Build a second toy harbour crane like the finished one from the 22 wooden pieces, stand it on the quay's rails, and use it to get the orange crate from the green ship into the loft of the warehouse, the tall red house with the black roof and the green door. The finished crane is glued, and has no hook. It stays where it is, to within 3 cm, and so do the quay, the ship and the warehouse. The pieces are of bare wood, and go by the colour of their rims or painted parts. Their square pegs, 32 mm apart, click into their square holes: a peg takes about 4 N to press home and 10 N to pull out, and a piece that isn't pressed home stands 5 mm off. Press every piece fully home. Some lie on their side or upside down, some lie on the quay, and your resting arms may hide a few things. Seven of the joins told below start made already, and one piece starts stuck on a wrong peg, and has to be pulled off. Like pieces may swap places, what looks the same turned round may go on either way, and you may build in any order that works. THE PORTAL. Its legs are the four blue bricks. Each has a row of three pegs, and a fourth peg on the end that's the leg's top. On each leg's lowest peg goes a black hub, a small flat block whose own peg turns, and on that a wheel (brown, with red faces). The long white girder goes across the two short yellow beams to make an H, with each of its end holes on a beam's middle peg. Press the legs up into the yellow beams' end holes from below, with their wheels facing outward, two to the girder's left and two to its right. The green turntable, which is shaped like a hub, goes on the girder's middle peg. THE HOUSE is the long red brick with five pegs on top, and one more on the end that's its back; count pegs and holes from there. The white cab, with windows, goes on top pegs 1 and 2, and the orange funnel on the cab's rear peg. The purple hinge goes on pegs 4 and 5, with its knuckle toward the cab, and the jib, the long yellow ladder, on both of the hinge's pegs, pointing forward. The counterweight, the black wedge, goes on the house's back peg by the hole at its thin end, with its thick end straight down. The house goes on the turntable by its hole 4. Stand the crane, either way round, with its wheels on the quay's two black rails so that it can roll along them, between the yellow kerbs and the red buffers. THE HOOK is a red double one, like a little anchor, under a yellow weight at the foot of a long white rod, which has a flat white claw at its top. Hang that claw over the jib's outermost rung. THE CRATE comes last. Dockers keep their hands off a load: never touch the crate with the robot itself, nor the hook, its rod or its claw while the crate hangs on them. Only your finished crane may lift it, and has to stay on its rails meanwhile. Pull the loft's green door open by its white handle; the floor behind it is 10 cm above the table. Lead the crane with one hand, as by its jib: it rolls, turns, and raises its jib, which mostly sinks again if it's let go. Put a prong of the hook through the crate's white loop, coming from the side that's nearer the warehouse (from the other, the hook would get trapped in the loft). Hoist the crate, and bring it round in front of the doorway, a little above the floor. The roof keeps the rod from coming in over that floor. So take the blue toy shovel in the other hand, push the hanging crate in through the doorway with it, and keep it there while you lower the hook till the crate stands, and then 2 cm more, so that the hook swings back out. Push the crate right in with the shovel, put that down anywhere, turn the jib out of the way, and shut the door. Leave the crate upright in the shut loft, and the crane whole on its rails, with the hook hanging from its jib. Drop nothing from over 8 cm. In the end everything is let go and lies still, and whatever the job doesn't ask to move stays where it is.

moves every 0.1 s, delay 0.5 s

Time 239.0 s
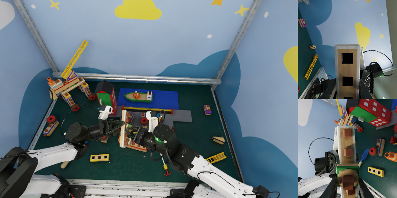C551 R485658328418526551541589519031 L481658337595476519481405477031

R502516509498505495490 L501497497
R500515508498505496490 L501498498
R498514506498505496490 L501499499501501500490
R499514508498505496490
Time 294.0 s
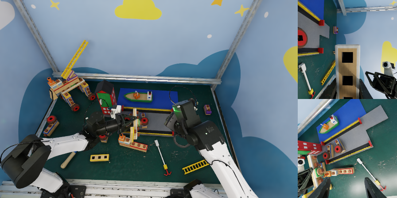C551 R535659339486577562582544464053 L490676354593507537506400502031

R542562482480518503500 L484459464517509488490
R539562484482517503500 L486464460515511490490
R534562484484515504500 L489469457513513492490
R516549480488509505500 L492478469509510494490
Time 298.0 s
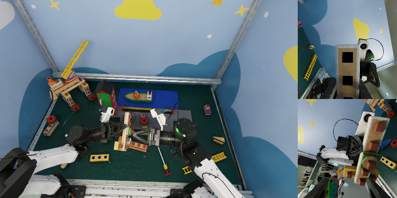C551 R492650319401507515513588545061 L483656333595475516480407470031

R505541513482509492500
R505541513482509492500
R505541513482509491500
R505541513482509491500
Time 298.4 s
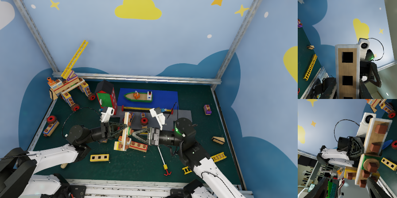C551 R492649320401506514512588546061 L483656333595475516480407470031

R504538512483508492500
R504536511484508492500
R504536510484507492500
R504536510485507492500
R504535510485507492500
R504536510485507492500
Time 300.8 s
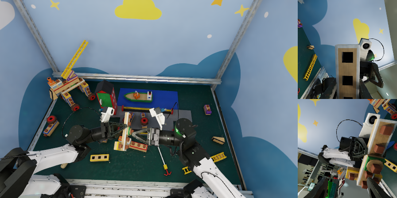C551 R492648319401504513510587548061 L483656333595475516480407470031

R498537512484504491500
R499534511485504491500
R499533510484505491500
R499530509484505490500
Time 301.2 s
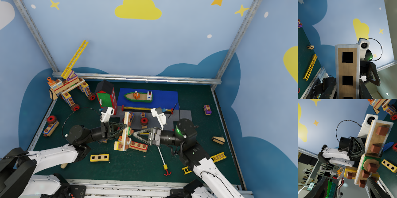C551 R493649320401503513509587549061 L483656333595474516480407470031

R499528509485505491500
R498527509484505490500
R498526509484505490500
R499524508485505491500
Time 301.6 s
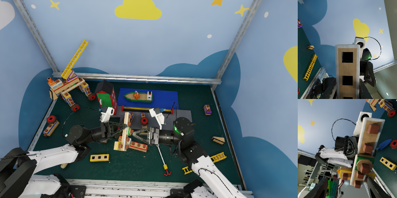C551 R492652321401507513512589545061 L483656333595474516480407470031

R501523508487506492500
R502522506489506493500
R502520506490505494500
R502519506490505494500
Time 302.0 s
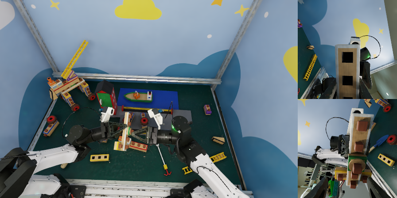C551 R491655322401511512515591539061 L483656333595474516480407470031

R503518506490505494500
R503518506490505494500
R503518506490505495500
R503518506490505495500
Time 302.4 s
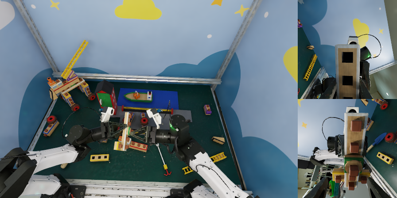C551 R490657323402514512518592535061 L483656333595474516480407470031

R503518506490505495500
R503518506491505495500
R503518506491505495500
R503518506491505495500
R503518506491505495500
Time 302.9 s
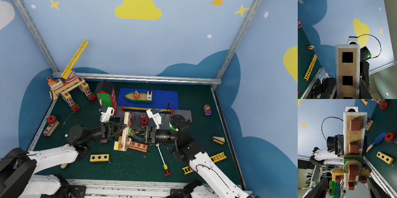C551 R490657323402514512518592535061 L483656333595474516480407470031

R495519507490505495500
R488519506491504495500
R485518505492503496500
R486512505495503497500
R489506506498503499500
R490502506
R492500506
R492499506
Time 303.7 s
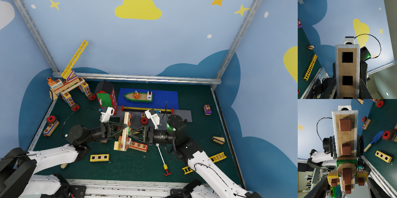C551 R488660323403518513521593529061 L483656333595474516480407470031

R491498505
R491498505
R494498505
R497497505
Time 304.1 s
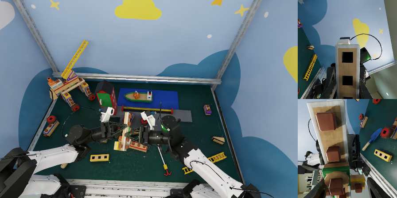C551 R484663324403521513524594526061 L483656333595474516480407470031

R498497505
R499497504
R499497503
R499497503
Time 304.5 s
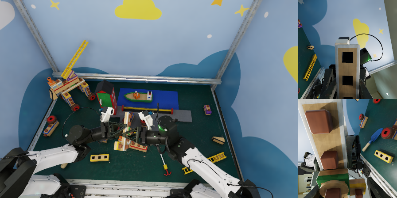C551 R482664324403521513524594526061 L483656333595474516480407470031

R499497503
R499497503
R499497503
R499497503
R499498503
R499499502
hold
R498494498502499501500
R496488496504497503500
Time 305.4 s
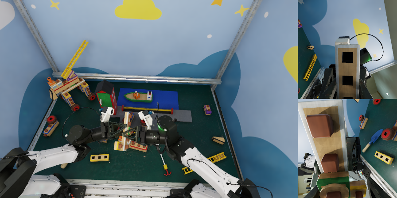C551 R481664325403521514524594526061 L483656333595474516480407470031

R496489497504497502500
R498493498503498502500
R500501499501499500500
R501506500499500499500
R503509500498501498500
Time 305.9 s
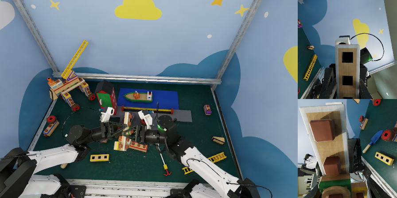C551 R481663325403520514523594527061 L483656333595474516480407470031

R503512501497501498500
R503512501497501498460
R503512500497501498460
R503512500497501498460
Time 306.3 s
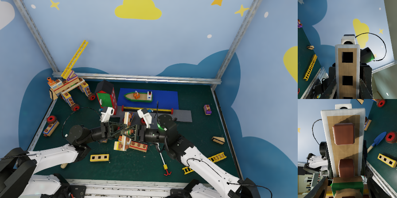C551 R480660325403518514521593529061 L483656333595474516480407470031

R503512500497501497469
R503512500497501497469
R503512500497501497469
R503512500497501497490
R503512500497501497490
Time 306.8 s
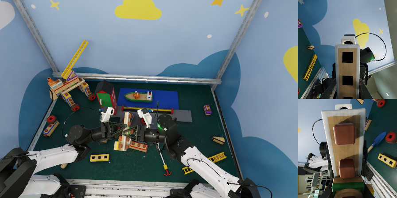C551 R480660325403518514521593529031 L483656333595474516480407470031

R503512500497501497490
R503512500497501497490
R502512499497500497490
R502512499497500497490
R502512499497500498490
R502511499497500498490
R502512499497500498490
R502512499497500498490
R502512499497500498490
R502512499497500498490
R502512499497500497490
R502511499497500497490
R502510499498500497490
R502510499498500497490
R502510499498500497490
R502510499498500497490
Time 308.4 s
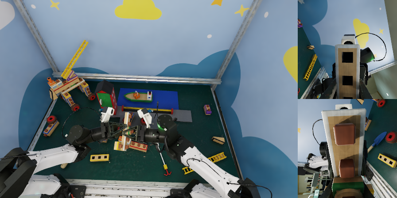C551 R480660325403518514521593529031 L483656333595475516480407470031

R502510499498500497490
R502510499498500497490
R502510499498500497490
R502510499498500497490
R502509499498500497490
R502509500497500497490
R502509500497500497490
R501509500498500497490
R502509500498500497490
R502509500498500497490
R501509500497500497490
R501509500497500497490
R502509500497500497490
R502509500497500497490 L499499500500500500527
R501509500497500497490 L500499500500500500527
R501508500497500498490 L500499500500500500524
R499497500
R498496500 L499498501
R498495500 L499498500
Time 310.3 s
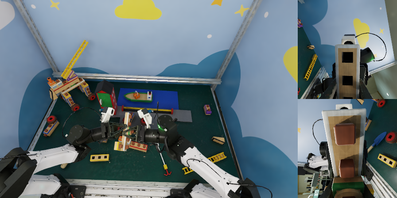C551 R480661325403517514521593529031 L483657333595475516480407470032

R504494498499503506490 L489500498
R509493496499506510490 L479503496
R523492497500510510490 L473504495
R533485501502513510490 L473499490504501498500
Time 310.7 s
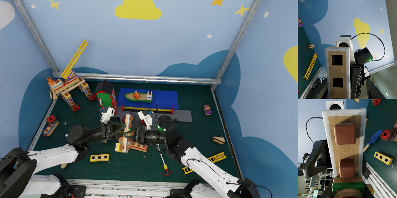C551 R481664325403521514524593527031 L484657333596475516481406471058

R536471504507513511490 L480503487502503499500
R537463505511510506490 L490513490497504502500
R537468506511508499490 L497515493495504504500
R531475505510505495490 L501513495495504504500
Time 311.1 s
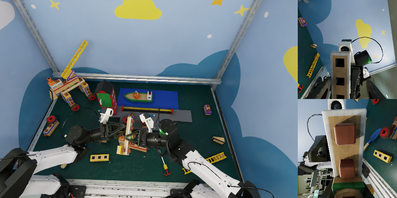C551 R484668323403521516524594524031 L480659335595476518482406472058

R530476503509502491490 L502514496495504504500
R531474503509499489490 L502516498494503504500
R528473503509498490490 L503516499494503504500
R528478503508496492490 L502519499494500507500
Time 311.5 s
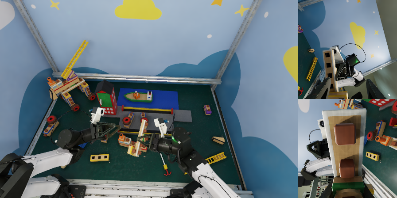C551 R497671324407521531528594518031 L473655333594470518478409465058

R529485503506494493490 L501521499494498510500
R532487506504494494490 L501523498494497513500
R519481503507492497490 L502524500493497512500
R516483503508491502490 L503531504491496516500
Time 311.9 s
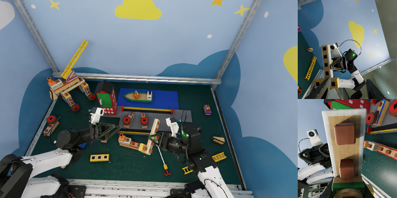C551 R511672327415535540543590512031 L473655332594469517477409464058

R519486506509492506490 L503535506491494519500
R527485513510495508490 L502534504492493521500
R517480512512494508490 L503528504493495517500
R515483513515494511490 L503530505493495519500
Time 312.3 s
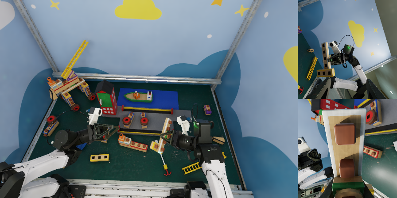C551 R524675329422547541553584504031 L472653330594471517480410461058

R517484516519496514490 L502534504492496521500
R524489522519499517490 L501532501494496522500
R523494523520500517490 L499531497496497526500
R520495522521501518490 L499534495496497530500
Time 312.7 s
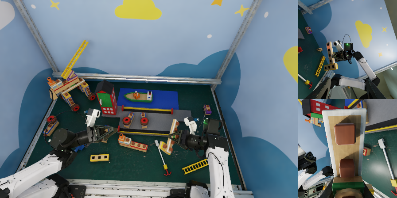C551 R534680330422549538552585498031 L470655330595481523492409460058

R511489517520501513490 L497538494495499533500
R504484513517500509490 L495542492495501534500
R500480510515500506490 L493545490494503535500
R500480509511501505490 L492546488494505536500
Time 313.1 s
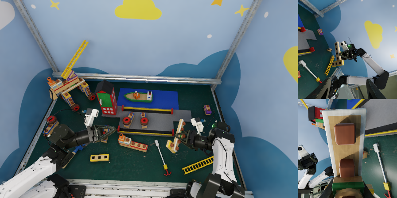C551 R542684334418540540544590501031 L470657331595495530507409460058

R501482510509501505490 L491545486494507536500
R501483510507501505490 L490543484495509535500
R501483510507502505490 L488543482494511534500
R501484510507502505490 L487540481495512534500
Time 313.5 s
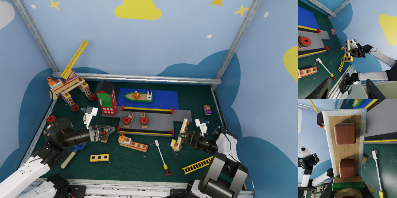C551 R546687336415528544536593510031 L468658331593515535530415457058

R501484510507502505490 L486537480495514533500
R501484510506502505490 L486536479495516532500
R501484510506502505490 L484536478494517531500
R501484510506502505490 L483535477493518531500
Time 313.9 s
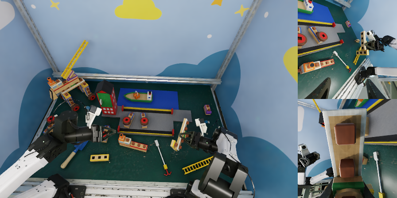C551 R545686336414527544536592513031 L467664332585541534552428454058

R501484510506502505490 L482533476493519530500
R501484510506502505490 L481531475492519530500
R501485509506501505490 L480531475492520529500
R501487508505501503490 L479530474491521529500
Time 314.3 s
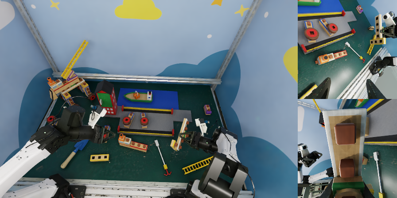C551 R545686336414527544536592513031 L465669331574561528565445447058

R501490506504500502490 L477530474491522528500
R501493505503500501490 L477528474490522528500
R501494504503500500490 L476527474490523527500
R501494504 L475526474489523527500
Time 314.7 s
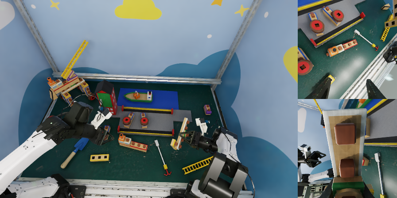C551 R546685336414525545534593514031 L462673331562576521569461439058

R501494504 L474526473489523527500
R502494504 L473526473488523527500
R502494504 L472525473488523527500
R501494504 L470524474488523527500
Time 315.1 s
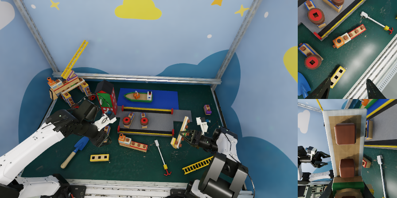C551 R546684337414522546532593516031 L459680330544589512564479426058

R501494504 L469524474488524526500
R501495504 L468523474488524526500
R501495504 L466525474488524527500
R501495504 L464528473488523528500
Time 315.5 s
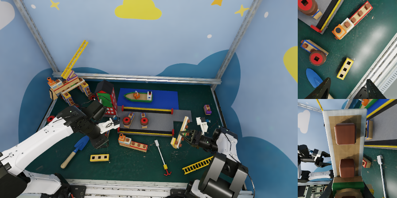C551 R546684337414522546532593516031 L455685329525597505552490415058

R501495504 L459534472489522529500
R501495504 L458536472489521529500
R501495504 L464528475490516524500
R501495504 L472524479491512518500
